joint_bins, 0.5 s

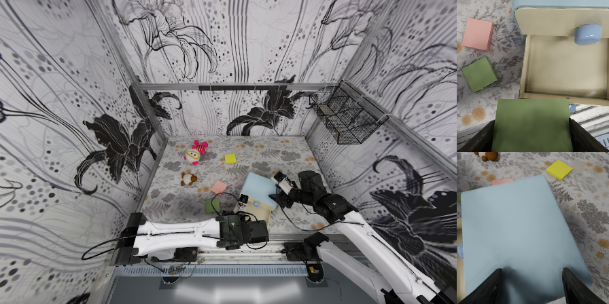R joints 22 49 42 -41 -19 -18, 216 -160 180, 48 54 -70, 74 -67 0, 66. L joints -85 85 72 -67 -24 -62, 95 26 164, 44 -10 -89, -35 -94 -7, 76. Camera -55 59 799, 64 0 -77, -1 -100 0

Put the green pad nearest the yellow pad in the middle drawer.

127 128 128 128 128 127 187 142 166 154 143 140 147 172
